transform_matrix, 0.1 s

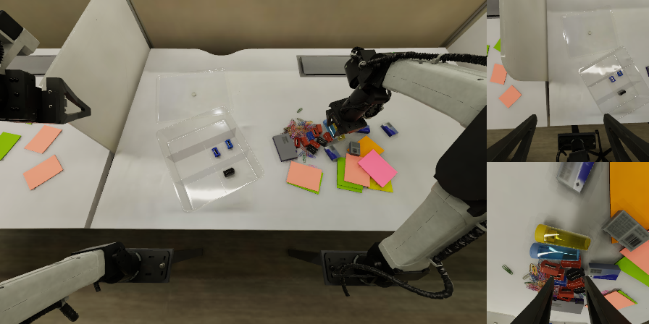R 401 -286 55, 7 1 -100, -94 -34 -7, 43. L 275 348 296, 46 -2 -89, -3 -100 1, 94. Camera 57 5 554, 41 1 -91, 1 -100 -1
right matrix: 0.337 -0.939 0.071 0.401 -0.942 -0.337 0.011 -0.286 0.014 -0.071 -0.997 0.055; gripper: 0.043
left matrix: 0.888 -0.027 0.459 0.275 -0.020 -1.000 -0.021 0.348 0.459 0.009 -0.888 0.296; gripper: 0.094

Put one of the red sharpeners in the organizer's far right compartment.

right matrix: 0.340 -0.938 0.061 0.398 -0.940 -0.340 0.013 -0.286 0.008 -0.061 -0.998 0.053; gripper: 0.042
left matrix: 0.888 -0.028 0.459 0.275 -0.021 -1.000 -0.021 0.348 0.460 0.009 -0.888 0.296
